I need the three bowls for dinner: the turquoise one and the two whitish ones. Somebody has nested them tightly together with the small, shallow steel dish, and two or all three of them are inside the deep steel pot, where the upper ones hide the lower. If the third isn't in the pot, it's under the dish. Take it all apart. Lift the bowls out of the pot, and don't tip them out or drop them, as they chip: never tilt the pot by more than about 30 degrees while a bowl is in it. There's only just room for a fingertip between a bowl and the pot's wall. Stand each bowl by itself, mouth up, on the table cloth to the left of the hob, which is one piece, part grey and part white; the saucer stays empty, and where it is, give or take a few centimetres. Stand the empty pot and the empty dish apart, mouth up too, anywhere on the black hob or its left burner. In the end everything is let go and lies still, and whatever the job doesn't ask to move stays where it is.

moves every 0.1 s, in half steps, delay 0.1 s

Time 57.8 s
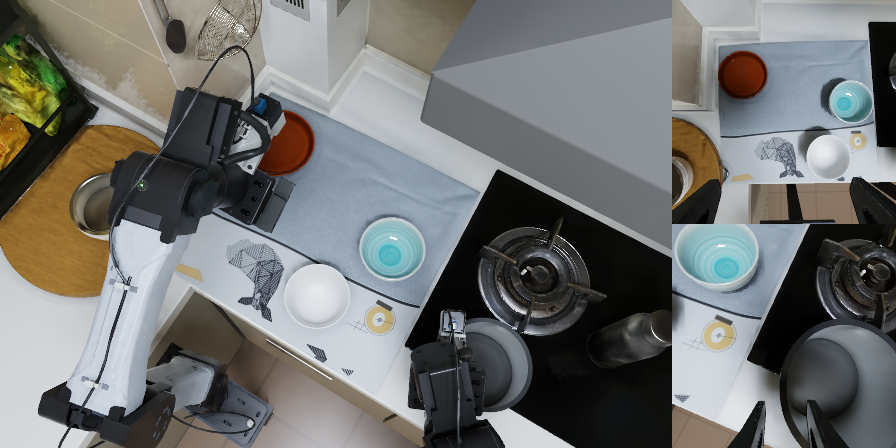C570 R542729279514581556599489490031 L474684332525588541587498451092

R514486504509506495500
R514486504509504495500
R510490502505504497500
R507496501
R504500500
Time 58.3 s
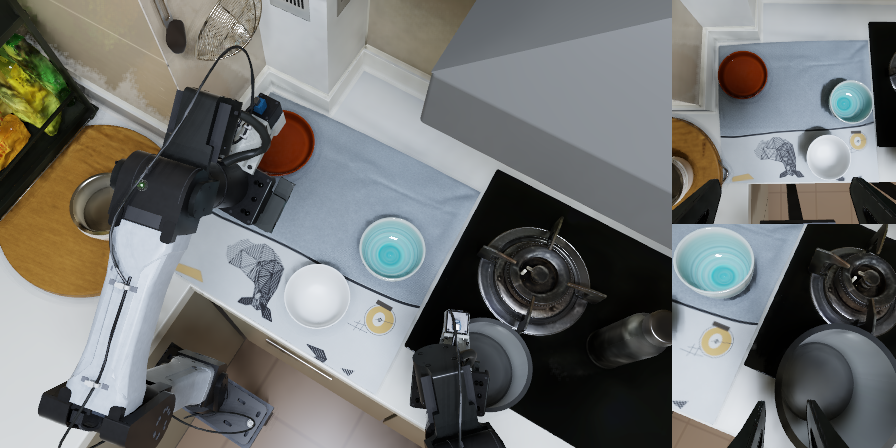C570 R544727280517579559599488488031 L474684332525588541587498451092

hold
hold
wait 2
R496530509496498500500
R493562517491498500500
R495582516488498499500
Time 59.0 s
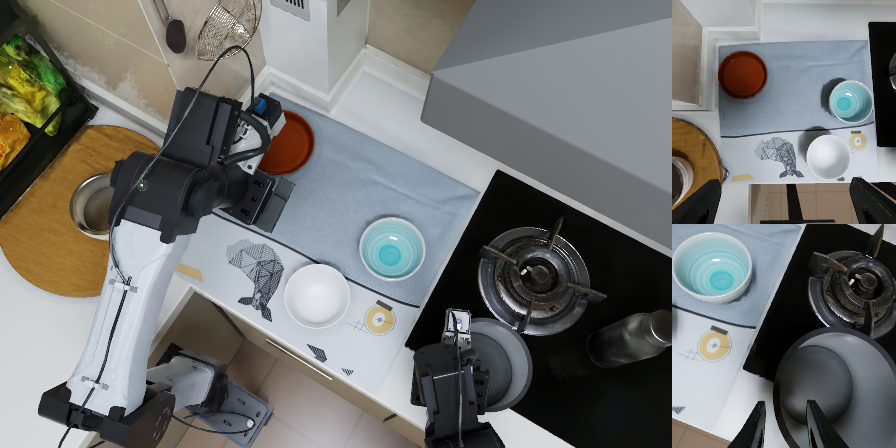C570 R544729282517578560598489487031 L474684332525588541587498451092

R498586510487498500500
R498574505491496500500
R497568504491496500500
R498546505496494500500
R501522511500496500500
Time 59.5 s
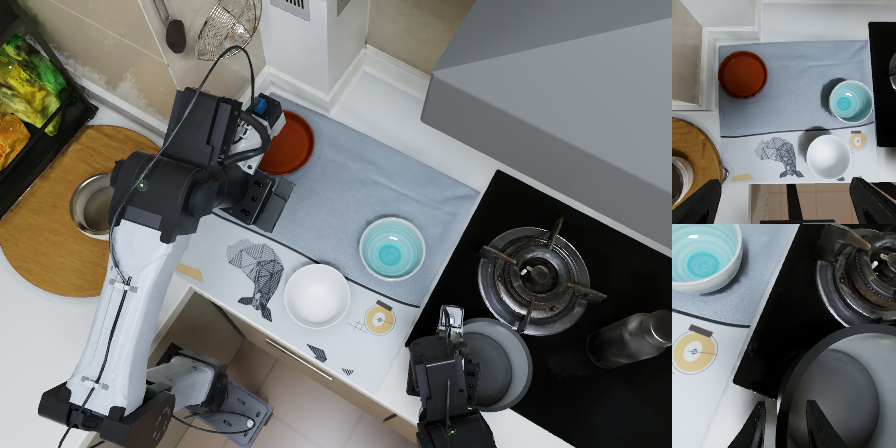C570 R545743285519579558598488485031 L474684332525588541587498451092

R499508507
R496510502498494501500
R495512498496494500500
R493510499494494501500
R493508499494494501500
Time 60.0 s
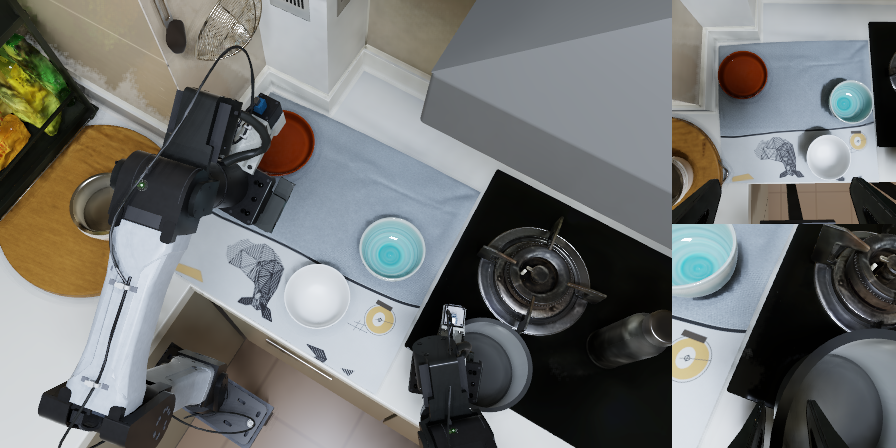C570 R546743286519578560598488485031 L474684332525588541587498451092

R493508499496494500500
R493508499496496502500
R494504501
R496504500
hold
